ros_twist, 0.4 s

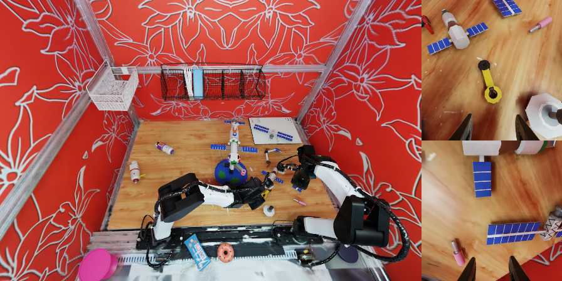R 220 -351 82, 14 -16 -98, 80 -57 21, 37. L 166 -155 59, 29 -65 -70, -91 -40 0, 47. Camera -148 96 863, 64 -2 -77, -3 -100 1

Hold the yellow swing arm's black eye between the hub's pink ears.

right_twist: {linear: {x: -0.059, y: -0.015, z: 0.003}, angular: {x: -0.09, y: 0.20, z: 0.16}}
right_gripper: {position: 0.035}
left_twist: {linear: {x: 0.001, y: 0.001, z: -0.003}, angular: {x: 0.01, y: 0.01, z: -0.01}}
left_gripper: {position: 0.047}
